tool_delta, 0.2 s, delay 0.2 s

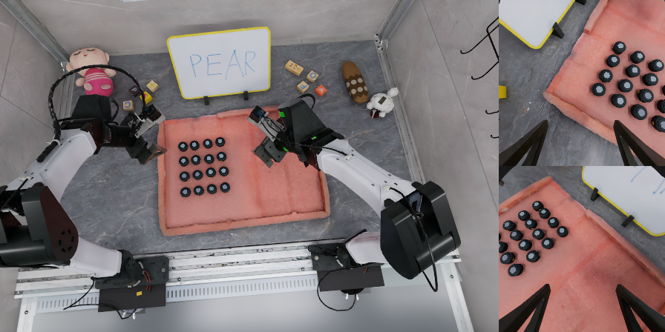R 43 729 311, -51 78 36, 58 1 81, 93. L -280 747 323, 47 83 31, 57 -2 -82, 93. Camera 827, 0 95 30, 100 0 0

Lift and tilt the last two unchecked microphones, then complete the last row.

done
